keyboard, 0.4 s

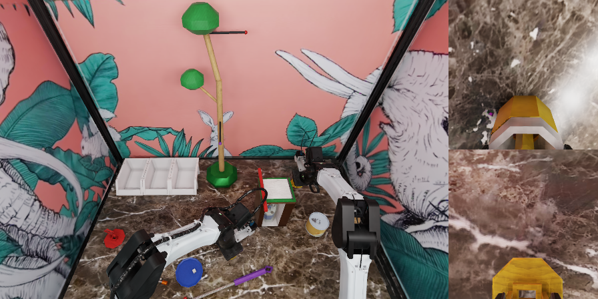R 325 816 610, -6 87 49, 99 -1 12, 29. L 12 831 314, 14 99 9, 51 1 -86, 45. Camera 882, -1 71 70, 100 1 0

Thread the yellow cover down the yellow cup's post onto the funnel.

R> a1 r50 s62 i1 q10 x29 L> a2 s1 j1 z14
